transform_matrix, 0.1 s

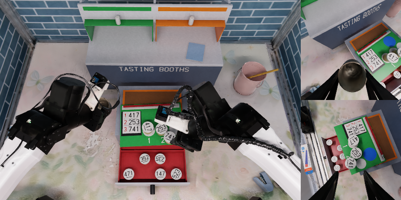R 223 -73 217, 15 48 -87, 96 -29 1, 57. L 300 154 231, 56 -31 -77, -53 -85 -4, 55. Camera 2 -4 867, 45 1 -89, 1 -100 -1
right matrix: 0.247 0.957 0.155 0.223 0.830 -0.291 0.476 -0.073 0.500 0.011 -0.866 0.217; gripper: 0.057
left matrix: 0.636 -0.526 0.565 0.300 -0.427 -0.850 -0.309 0.154 0.642 -0.045 -0.765 0.231; gripper: 0.055

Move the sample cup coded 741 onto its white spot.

right matrix: 0.272 0.946 0.179 0.228 0.817 -0.325 0.476 -0.068 0.509 0.016 -0.861 0.211; gripper: 0.058
left matrix: 0.636 -0.526 0.565 0.300 -0.428 -0.849 -0.309 0.155 0.642 -0.045 -0.765 0.231; gripper: 0.049
